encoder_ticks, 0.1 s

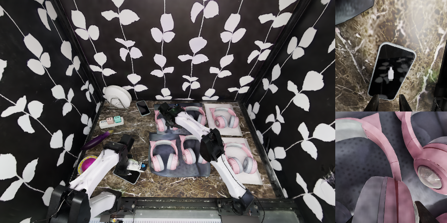R joints 40 148 138 -66 26 49, 470 -7 73, 45 -18 -87, -24 -97 7, 57. L joints -15 67 42 -64 -1 81, 161 265 80, 0 1 -100, -99 12 0, 30. Camera -109 58 897, 64 -1 -77, 0 -100 2
2509,3728,3622,1300,2340,2609,57,1879,2814,2521,1322,2036,2972,30

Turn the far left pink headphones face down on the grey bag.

2508,3725,3619,1306,2338,2608,17,1879,2815,2521,1322,2036,2972,30
